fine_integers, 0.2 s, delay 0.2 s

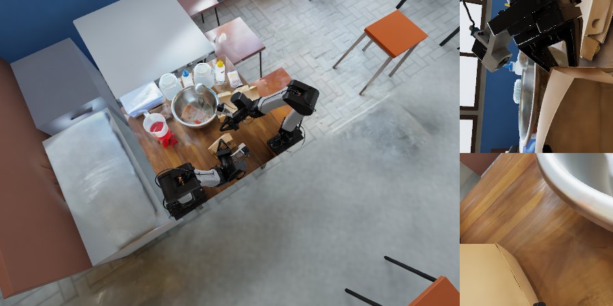R 206 -34 77, 6 86 -51, 73 -39 -57, 0. L 126 14 131, 93 -34 -14, -18 -8 -98, 17. Camera -205 188 1128, 25 -17 -95, -55 -84 0
20633,-3423,7673,-19934,-8203,-5477,0,12635,1413,13102,-12367,15316,-14577,1699

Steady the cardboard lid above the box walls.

20623,-3422,7681,-19934,-8203,-5457,0,12267,1343,13267,-12306,15394,-14750,1703
